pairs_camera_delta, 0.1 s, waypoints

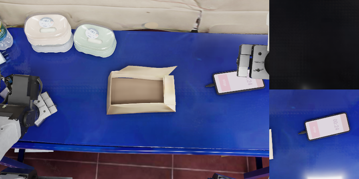R 275 -58 674, 3 -10 99, 100 6 -3, 93. L -303 65 927, -20 0 98, 86 -48 18, 93. Camera 917, 0 -35 -94

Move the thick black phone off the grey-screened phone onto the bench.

L: position x=-1 y=+0 z=+1 rotation rx=+0.4 ry=-0.6 rz=+0.1 grip=-4
